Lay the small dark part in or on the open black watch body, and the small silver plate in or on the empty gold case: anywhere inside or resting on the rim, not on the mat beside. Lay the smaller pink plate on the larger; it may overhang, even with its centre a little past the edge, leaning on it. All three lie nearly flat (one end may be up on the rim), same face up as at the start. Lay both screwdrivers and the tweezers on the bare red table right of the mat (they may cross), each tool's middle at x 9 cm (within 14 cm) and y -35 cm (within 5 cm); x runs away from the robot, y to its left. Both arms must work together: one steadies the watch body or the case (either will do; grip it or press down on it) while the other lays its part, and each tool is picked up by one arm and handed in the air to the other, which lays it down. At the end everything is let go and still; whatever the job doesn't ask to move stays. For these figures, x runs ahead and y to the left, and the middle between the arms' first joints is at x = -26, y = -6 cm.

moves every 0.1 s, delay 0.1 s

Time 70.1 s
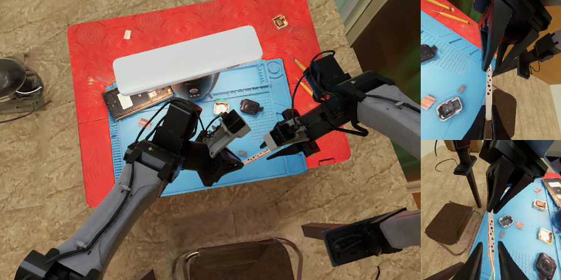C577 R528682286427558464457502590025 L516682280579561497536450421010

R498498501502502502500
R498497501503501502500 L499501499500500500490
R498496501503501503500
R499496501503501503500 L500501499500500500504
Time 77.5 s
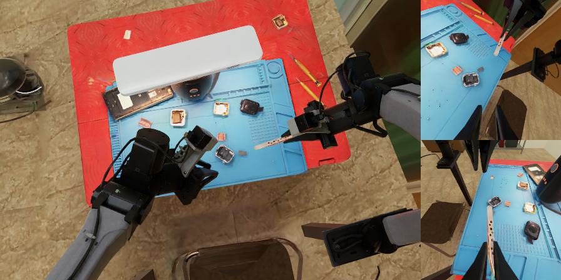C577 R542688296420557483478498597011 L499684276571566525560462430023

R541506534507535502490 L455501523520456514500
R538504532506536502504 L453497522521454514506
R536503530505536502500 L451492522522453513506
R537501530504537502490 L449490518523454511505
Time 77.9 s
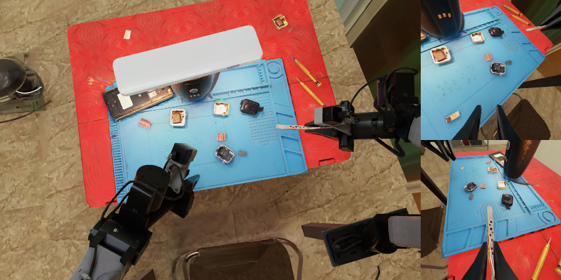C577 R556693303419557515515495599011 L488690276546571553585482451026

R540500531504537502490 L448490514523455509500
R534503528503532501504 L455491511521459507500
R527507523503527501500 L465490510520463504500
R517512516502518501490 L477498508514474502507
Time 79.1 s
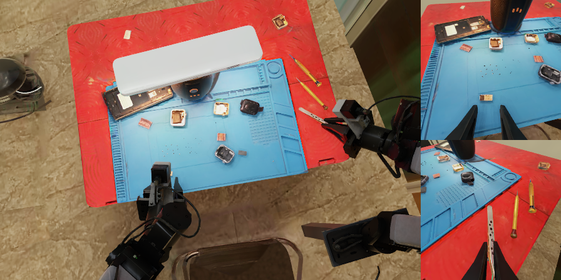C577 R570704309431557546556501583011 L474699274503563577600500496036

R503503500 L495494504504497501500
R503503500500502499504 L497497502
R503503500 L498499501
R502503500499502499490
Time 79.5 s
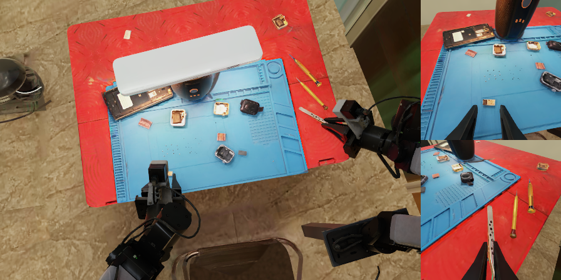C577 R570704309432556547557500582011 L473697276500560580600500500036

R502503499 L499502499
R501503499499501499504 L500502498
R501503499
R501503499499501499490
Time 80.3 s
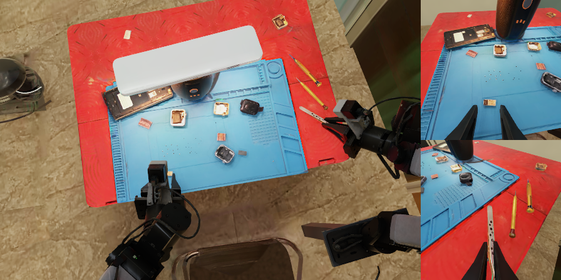C577 R570704310432556548558500582011 L473697276500560580600500500036

R501502499
R501502499499500499504
R501502499
R501501499499500499490
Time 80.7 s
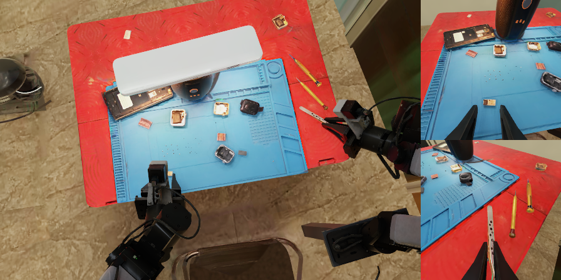C577 R570704310432556548558500582011 L473697276500560580600500500036

R501501500500500499514 L496510502498500501500
L493520505497500502500
L494524506497501502500
R498502497499499500492 L497521507
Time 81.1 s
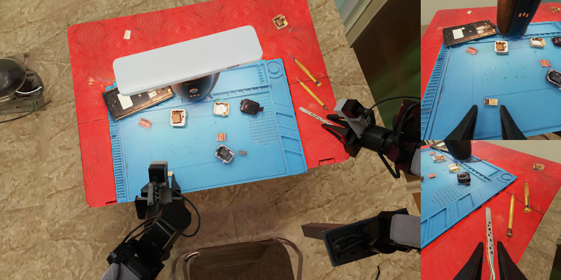C577 R571704310433556549558499581023 L471702275497563578600504500036

R498501497 L506508508502503497500
R498501497499499500504 L509505507502504497500
R498484506507498501506 L507505503500503498500
R496466514516496501500 L504505501499502499500
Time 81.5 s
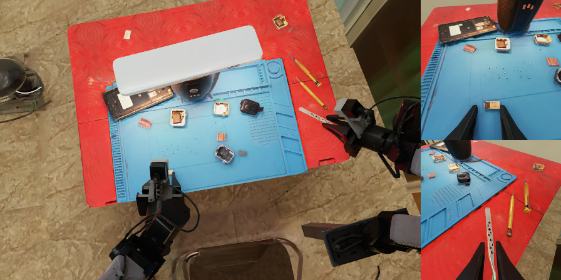C577 R571704310433556549559499581021 L472703278499560580600502499036

R497464512516497500500 L503505500
R498465511516497500500 L502505500
R497474506511498500500 L501505500
R496482502507498501500 L501505500
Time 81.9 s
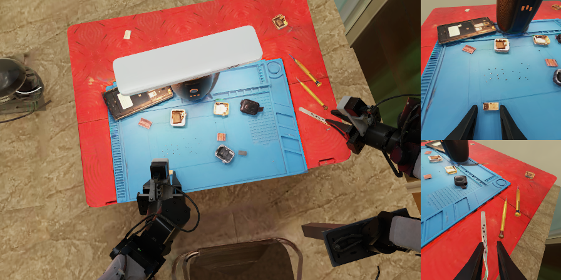C577 R573699313437555554559490580022 L472703278500560580600502499036

R495484502506497502500 L501505499
R493484502507496503500 L501505499
R493483502507496504500 L501505499
R492482503508496504500 L500505499
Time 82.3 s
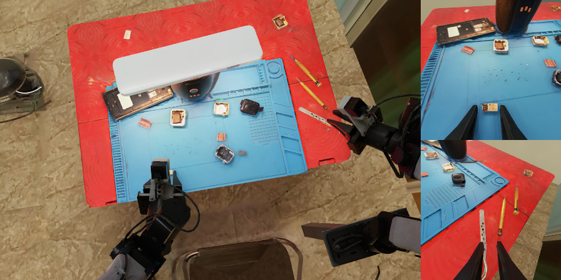C577 R573700312439557554560490579022 L473703278500559581600501499036

R492482503508496504500 L500505498
R492483503507496504500 L500505498497501500500
R493486503506496504500 L499505498497501500500
R494490502505497504500 L499505498497501500500
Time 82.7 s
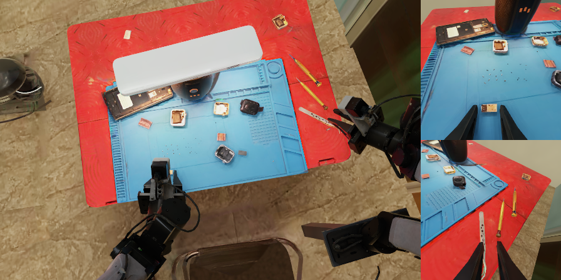C577 R573697312438555556560487579022 L473703279501559581600501498036

R496492502504498503500 L499505497497501501500
R498495502502499501500 L499505497497501501500
R499497501 L499505497497501501500
L499505497497501501500
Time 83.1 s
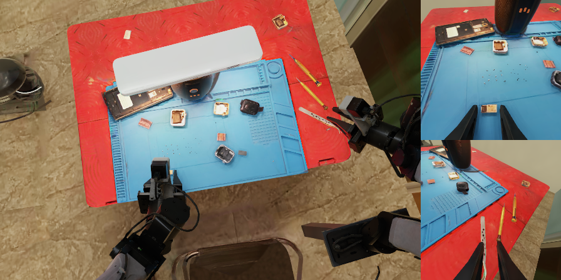C577 R572695313435551556558486580022 L473703279501559581600501498036

L499505497
L499505497
L499505497
L499505497
L499505497
L499505497
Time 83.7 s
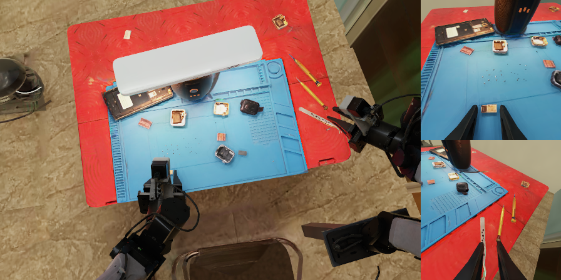C577 R572695313435551556558486580022 L473703279501559581600501498036

L499505497497500501482
L499505497497500501482
L500505497497501500490
L501504496497501500495
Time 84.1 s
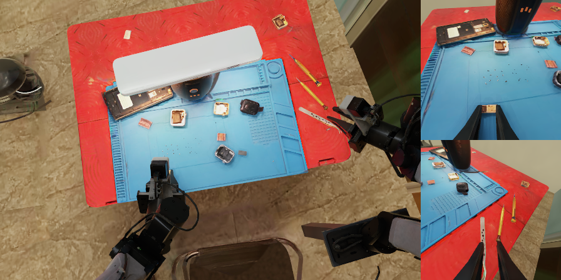C577 R572695313435551556558486580022 L472703279500559581600501498023

L501505496497501500495
L501505496497501500495
L508479507506500495505
L514454518515500489500
L514446517516500488500
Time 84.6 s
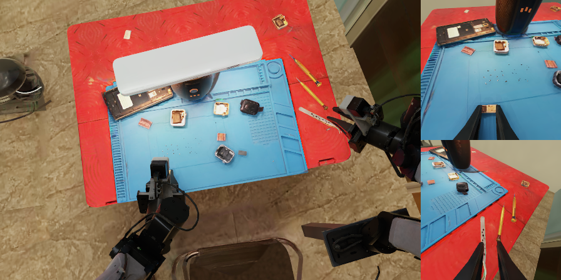C577 R572695313435552556559486580022 L473703279502559581600500497023

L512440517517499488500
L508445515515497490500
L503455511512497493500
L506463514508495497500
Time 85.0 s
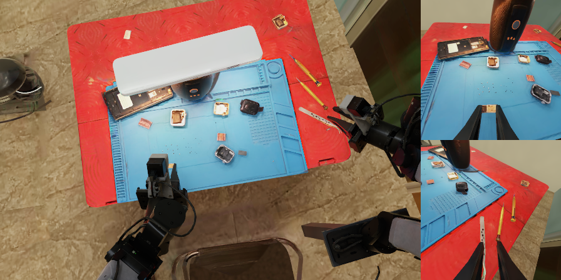C577 R572695313436552556559486580022 L476693281507551586600493496023

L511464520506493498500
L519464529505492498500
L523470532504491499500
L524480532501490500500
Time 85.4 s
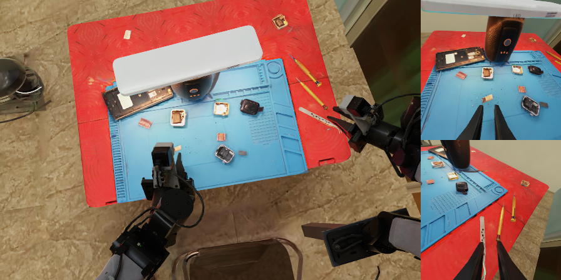C577 R572695313436552556559486580022 L481686287506550587600492498018

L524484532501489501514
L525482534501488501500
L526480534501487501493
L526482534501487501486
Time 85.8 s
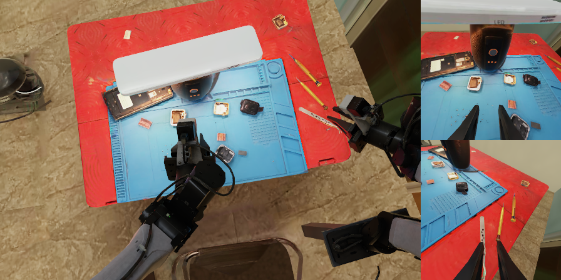C577 R572695313436552556559486580022 L491685298501553585600494503028

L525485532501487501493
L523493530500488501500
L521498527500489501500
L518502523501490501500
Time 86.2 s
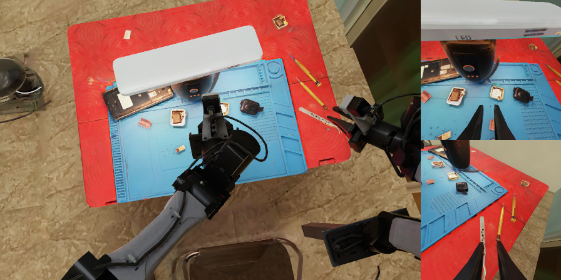C577 R572695313436552556559486580022 L503685310494557582599495510018

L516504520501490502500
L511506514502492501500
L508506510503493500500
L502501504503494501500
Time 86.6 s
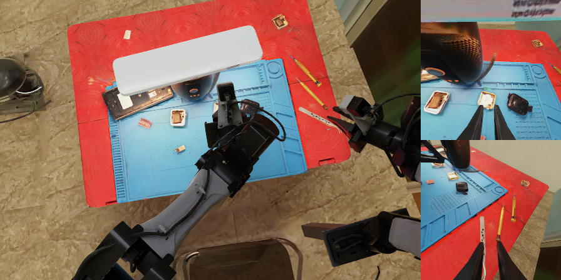C577 R572695313436552556559486580022 L507692314490561579599498514018

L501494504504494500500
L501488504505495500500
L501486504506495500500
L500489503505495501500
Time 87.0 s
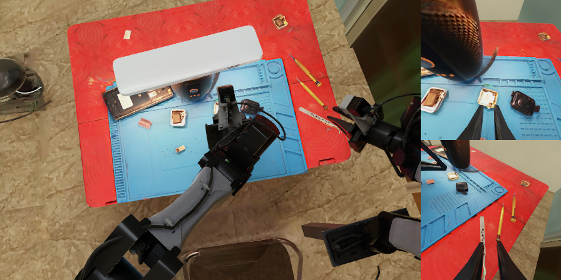C577 R572695313436552556559486580022 L507695314489562577599499515018

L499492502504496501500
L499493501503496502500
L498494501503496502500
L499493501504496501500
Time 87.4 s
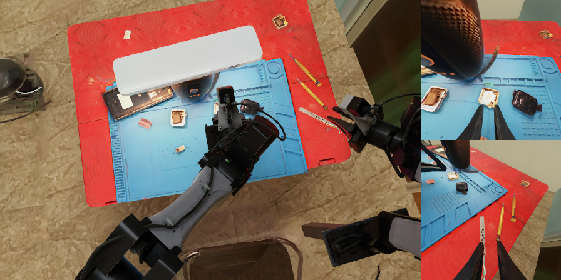C577 R572695313436552556559486580022 L507696314488563577599500515018

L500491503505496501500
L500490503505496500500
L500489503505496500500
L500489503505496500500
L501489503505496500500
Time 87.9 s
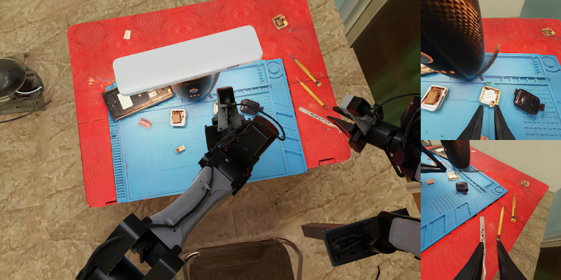C577 R572695313436552556559486580022 L506696313488564576599501515018

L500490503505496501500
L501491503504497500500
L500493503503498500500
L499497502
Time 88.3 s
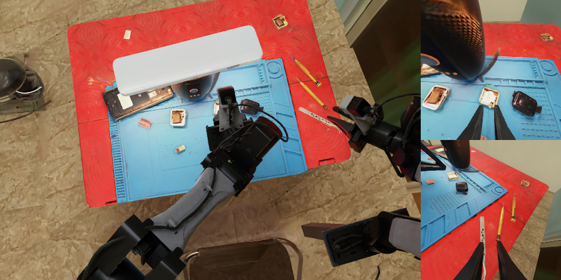C577 R572695313436552556559486580022 L507694314485561578598500518018

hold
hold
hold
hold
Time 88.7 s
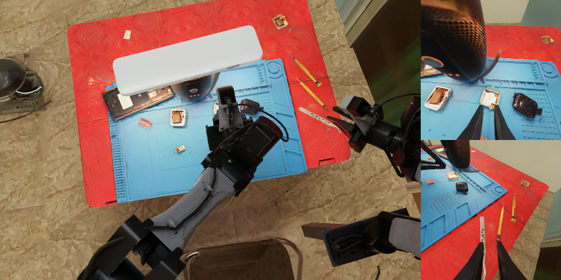C577 R572695313436552556559486580022 L506694314484560578598501519018

L497480498500509499500
L493460496501517499500
L487460488499529500500
L483460485499536499500
L485477481497543499500
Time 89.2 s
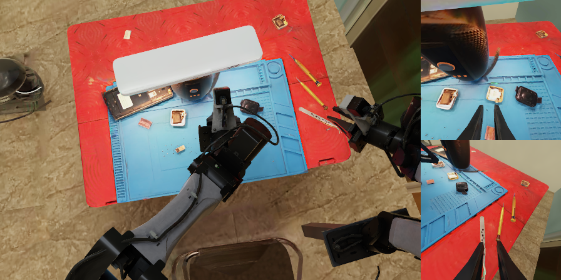C577 R572695313436552556559486580022 L502689311494563577600503506018

L491496475494548500500
L497505469493552500500
L501504466493554498500
L502495469497553496500
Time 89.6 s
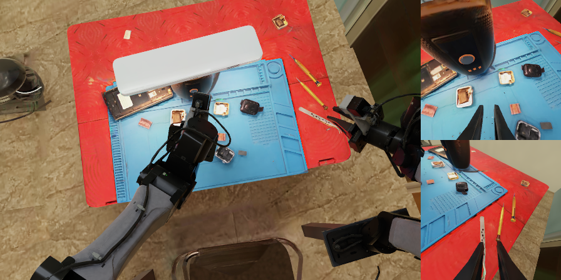C577 R572695313436552556559486580022 L492691305518572567596503471018

L500490471499551496500
L493492467500549498500
L487495462499548500500
L486500463498546501500
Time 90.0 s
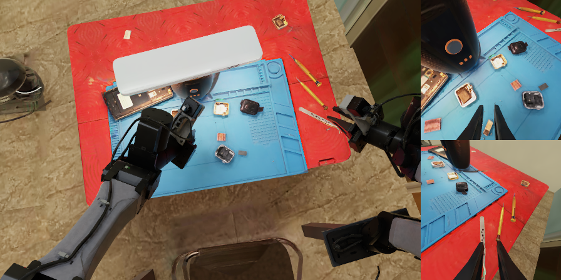C577 R572695313436552556559486580022 L485693301544576548574500433018

L488501466498543502500
L495504476500535501505
L498514481500527501505
L502516481498519500500
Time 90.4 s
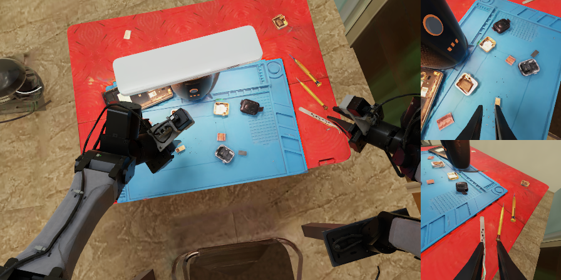C577 R572695313436552556559486580022 L479694297550579535554503416021

L504508484498513498500
L506499488499509496500
L506496490499507494500
L507495490499506494500
